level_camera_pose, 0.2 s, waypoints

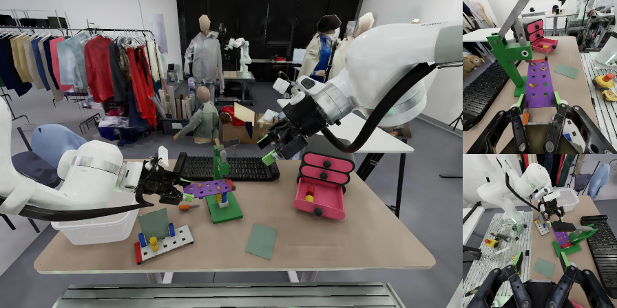R 82 263 457, -75 66 -5, -1 6 100, 84. L -126 455 534, 85 46 26, 30 0 -95, 71. Camera 589, 1 50 86, 100 -2 0
R520566364425566495499506600084 L469614383585546526530500405071

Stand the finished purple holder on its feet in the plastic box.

R525571360421561494505515599084 L471613376584548525529499404031
